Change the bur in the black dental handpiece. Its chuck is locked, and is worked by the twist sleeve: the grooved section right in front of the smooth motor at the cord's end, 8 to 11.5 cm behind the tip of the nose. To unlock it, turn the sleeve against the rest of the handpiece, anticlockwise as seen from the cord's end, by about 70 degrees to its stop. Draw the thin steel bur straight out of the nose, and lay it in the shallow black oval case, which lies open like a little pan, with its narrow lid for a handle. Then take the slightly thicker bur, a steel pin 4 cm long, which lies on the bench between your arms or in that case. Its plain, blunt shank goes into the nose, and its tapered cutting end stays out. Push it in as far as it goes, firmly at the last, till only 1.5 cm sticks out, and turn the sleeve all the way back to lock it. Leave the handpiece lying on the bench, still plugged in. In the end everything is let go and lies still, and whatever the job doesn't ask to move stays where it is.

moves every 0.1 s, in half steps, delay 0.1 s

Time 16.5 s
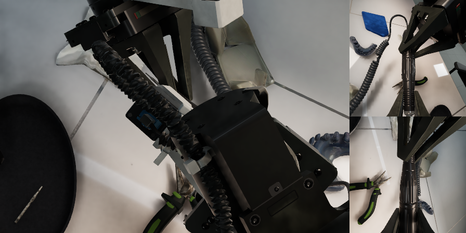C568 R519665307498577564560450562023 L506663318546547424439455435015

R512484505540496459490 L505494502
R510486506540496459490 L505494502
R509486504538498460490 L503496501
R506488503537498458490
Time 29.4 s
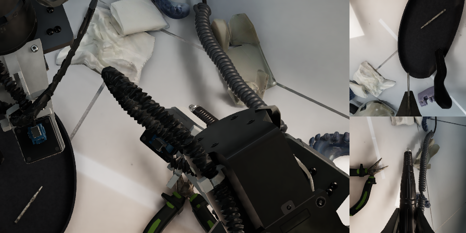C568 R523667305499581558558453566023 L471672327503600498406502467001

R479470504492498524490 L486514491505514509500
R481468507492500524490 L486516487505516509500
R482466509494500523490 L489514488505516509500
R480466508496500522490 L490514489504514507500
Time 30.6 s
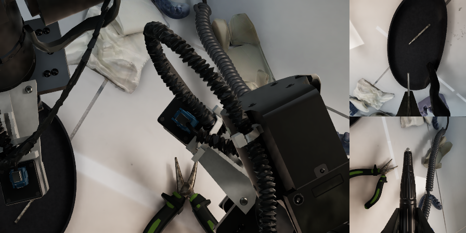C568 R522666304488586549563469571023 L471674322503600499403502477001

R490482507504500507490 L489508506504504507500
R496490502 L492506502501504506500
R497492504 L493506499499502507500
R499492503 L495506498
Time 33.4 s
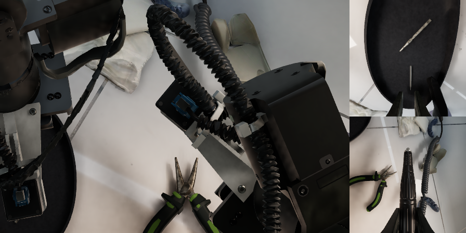C568 R521664305485585550565470570023 L470684322498600500402498480016

hold
hold
hold
hold
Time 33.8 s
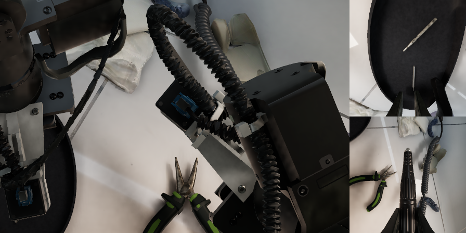C568 R521664305485585550565470570023 L470684322499600501402500480016

hold
L499456494500502500507
L500412491500506500507
L504412478500522500500
L505426466500534500500
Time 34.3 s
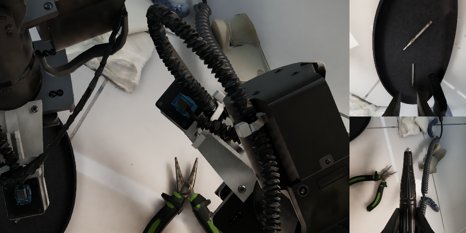C568 R521664305485585550565470570023 L473677322502600502402502482023

L490466451498544505500
L488484450497550508500
L492484468497536504500
L494486471499534503500
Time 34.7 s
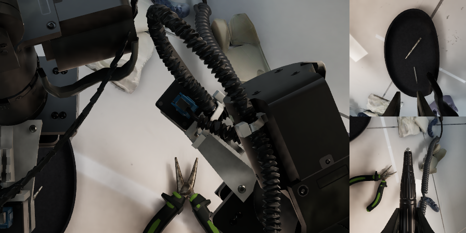C568 R521664305485585550565470570023 L473675314500600501400500502023

L495486473499534503500
L496486471498536501500
L494486480498526501500
L493488483498522501500
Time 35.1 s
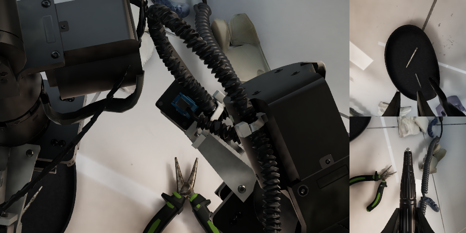C568 R521664305485585550565470570023 L474675311500600501401500516023

L493488483498522501500
L493488479498524501500
L493490479499526503500
L495490478499526503500
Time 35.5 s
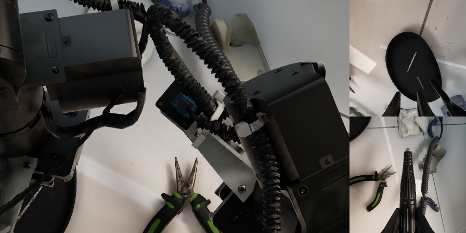C568 R521664305485585550565470570023 L474675308500600501403500525023

L494490485498520501500
L494490492498514501500
L492490497498508501500
L492490497499506503500
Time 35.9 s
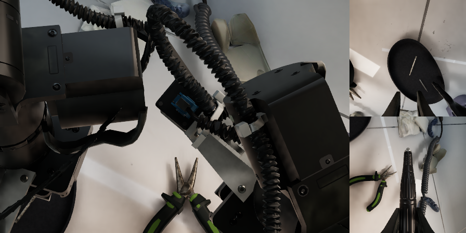C568 R521664305485585550565470570023 L475675307500600501405500531023

L492490497499506503500
L492490497
L492490497
L494490497
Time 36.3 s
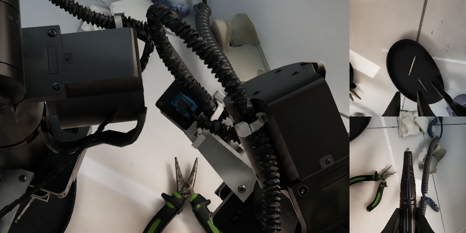C568 R521664305485585550565470570023 L474675307499600501405499532023

L499490498
L504492498
L506494499
L506496499
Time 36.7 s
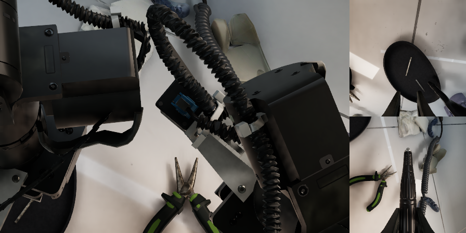C568 R521664305485585550565470570023 L473674307498600501406498533023

L504498500
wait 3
L502516499
L501528497
L501538497
L501538497
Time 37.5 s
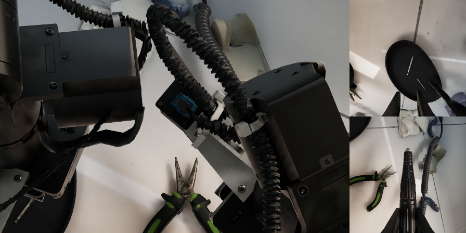C568 R521664305485585550565470570023 L473675306499600501406499533023

L502540499
L504540500
L502542499
L500542500
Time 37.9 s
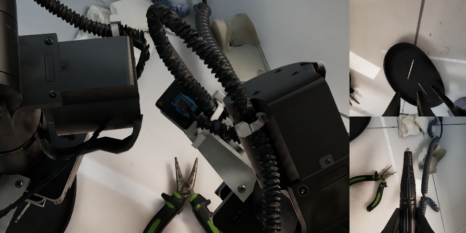C568 R521664305485585550565470570023 L474678306499600501406499534023

L500542500
L500542500
L500538500
L502530499
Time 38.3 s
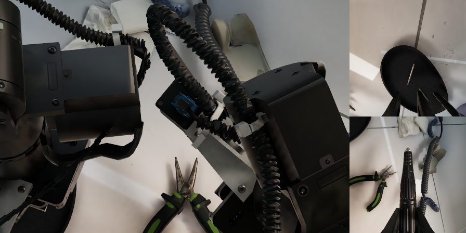C568 R521664305485585550565470570023 L474681306499600501406499534023

L500524500
L497524499
L497524499
L495524498
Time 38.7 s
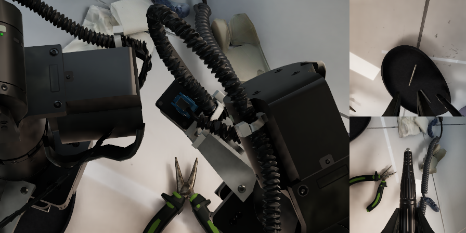C568 R521664305485585550565470570023 L474682306500600501406500534023

L497518499
L500510500
L502504499
hold
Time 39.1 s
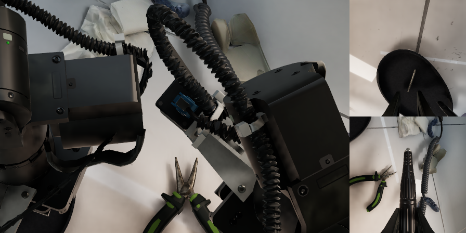C568 R521664305485585550565470570023 L474684306499600501406499534023

hold
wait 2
L497502499
L499504498
L499508498
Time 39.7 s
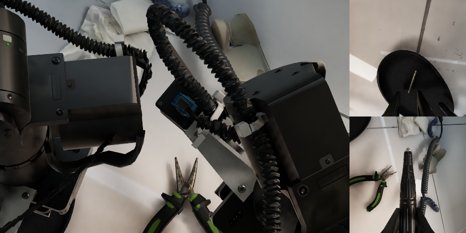C568 R521664305485585550565470570023 L474684306499600500406499533023

L499510498
L500510500
L503510501
L504506500
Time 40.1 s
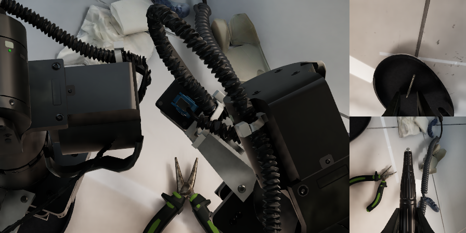C568 R521664305485585550565470570023 L473686306498600500406498533023

L504502500
L503502501
L503502501
L503502501
L503502501
L503502501
L503502501
L503502501
L503502501501502497478
L503502501501502497478
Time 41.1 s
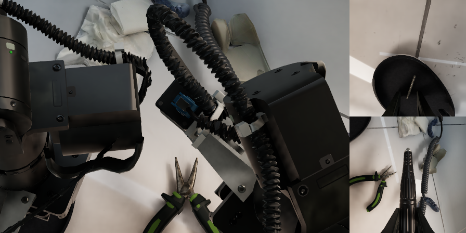C568 R521664305485585550565470570023 L474686306500600500406500533009

L496502502501500502492
L492502502
L492502502
L492502502
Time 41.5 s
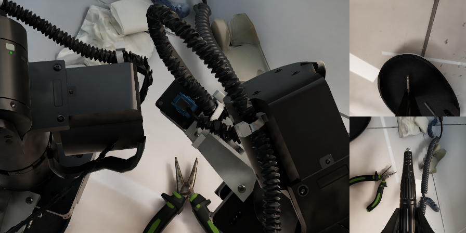C568 R521664305485585550565470570023 L475686306501600500406501533001

L492488502
L492474502
L492452502
L492430502
L497434504
L499448503
L492468502
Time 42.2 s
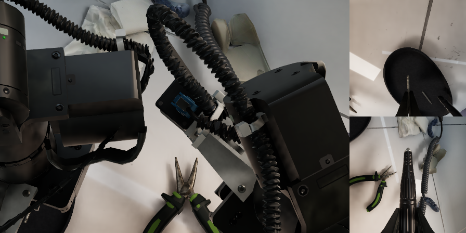C568 R521664305485585550565470570023 L474681306500600500406500533001

L495474503
L499474503
L502474504
L504476503
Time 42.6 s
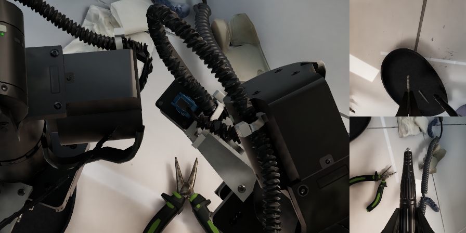C568 R521664305485585550565470570023 L473679305498600500406499533001

L502484504
L499492503
hold
hold
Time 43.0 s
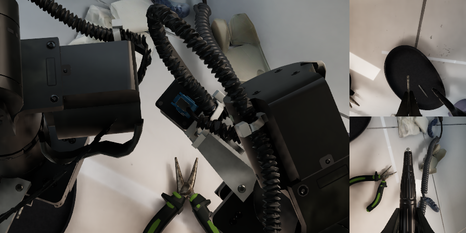C568 R521664305485585550565470570023 L473677305499600500406499533001

hold
L504500503
hold
R500500500511500490490 L488486520501484497500
R499500503521500480490 L475472538501468497500
R503500505532500470490 L460462552500456500500
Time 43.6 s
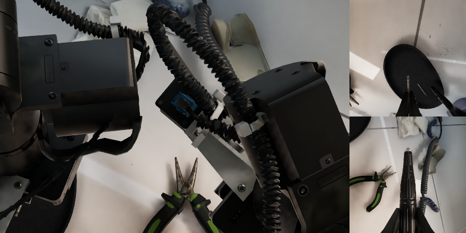C568 R521663306486584553564467569023 L473675308501600500404501528001

R507504501535502464490 L450462555499450503500
R517504502538504460490 L446462553498448505500
R522498507542508460490 L445462551498448505500
R522494511545508461490 L456464550497448506500
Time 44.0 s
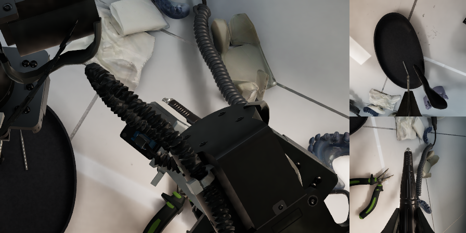C568 R518664305496576565555447565023 L466668318502600501400502501001

R523492513546510458490 L466468547497448506500
R524492512546510458490 L487476545497448506500
R524492512546510458490 L502484544497448506500
R525490509548510457490 L523494544495446507500
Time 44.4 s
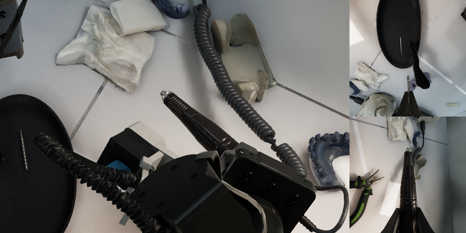C568 R518665307507562578543428554023 L464662327502600502403503475001

R525486509549510459490 L536502544494444505500
R522482509549510459490 L544504545496442505500
R522476507550512461490 L548504545497440504500
R521472505552512462490 L555504546499440503500
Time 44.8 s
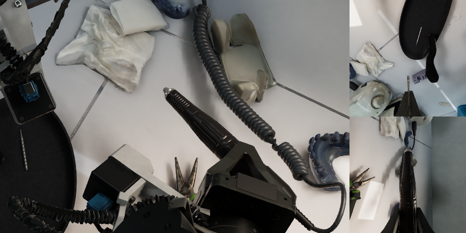C568 R518666308516545588527412540023 L470661334500600501413501451001

R522470502553512463490 L559504544499438503500
R522468500549512468490 L565508516497450504500
R521464498542512476490 L564510489497462504500
R518458495536512483490 L559514470496474505500
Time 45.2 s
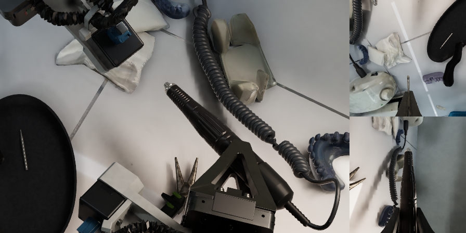C568 R518667310521525595509403523023 L481659339501600502427502432001

R519460493532512488490 L550514465496480505500
R520470487525512492490 L535514475496482505500
R523478484515510494490 L527516479496486505500
R523482484510510497490 L523516479496490505500
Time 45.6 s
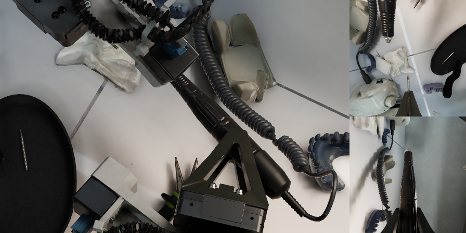C568 R518663311523512597505401511023 L488659335501600502431502427001

R520490483506508499490 L523516479497494506500
R520496483504508498490 L521518480497494504500
R520500483502508499490 L518518482497496504500
R517504485501506497490 L517518485497496504500
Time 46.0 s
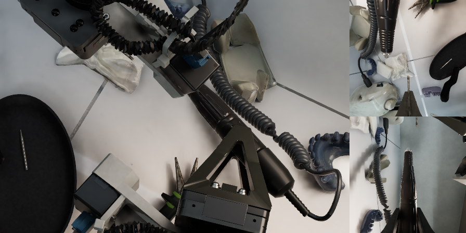C568 R519661310525509596505400508023 L490659332501600502432502426001

R512502489 L519518485497496504500
R506500495 L520518487497496504500
L515516490
L510516493
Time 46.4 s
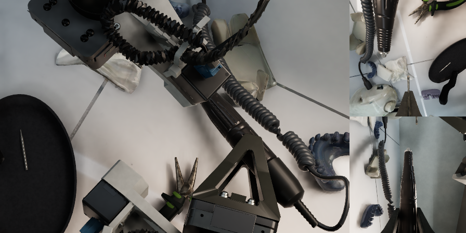C568 R520661309527509596505400508023 L492659331501600502433502426001

L507516496
L506518495
L506518495
L504516495
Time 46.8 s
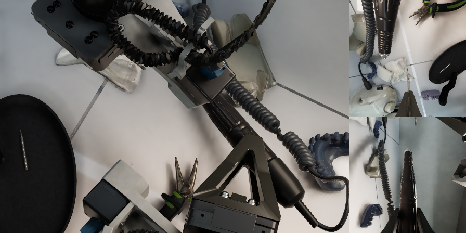C568 R520661309527509596505400508023 L492660330499600501434500425001

L504508498
L504504500
L504502500
L504502500
